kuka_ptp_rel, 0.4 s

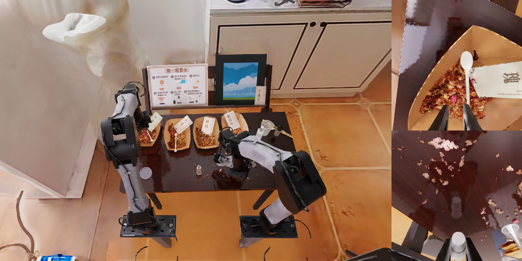R joints 30 89 52 -61 9 -32, 193 -144 37, -6 -20 -98, 89 -45 4, 18. L joints 9 121 97 -63 2 -15, 410 296 45, 3 -1 -100, 40 -92 3, 20. Camera -154 30 940, 53 2 -85, 1 -100 -2

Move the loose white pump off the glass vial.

R: PTP_REL {A1 -0.08, A2 -0.12, A3 -0.05, A4 -0.07, A5 -0.02, A6 -0.08}
R: GRIP(14.6)
L: PTP_REL {A1 0.05, A2 -0.02, A3 0.01, A4 -0.03, A5 0.01, A6 0.07}
L: GRIP(19.1)
